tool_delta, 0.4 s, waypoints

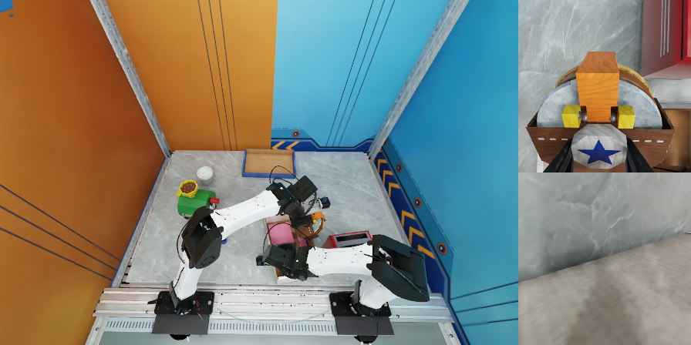R 92 854 298, -9 82 56, -11 -57 82, 0. L 169 734 377, 47 88 12, 18 3 -98, 42. Camera 882, 0 77 64, 100 0 0

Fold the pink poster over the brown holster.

R498495501503499499500 L492498498500498501458
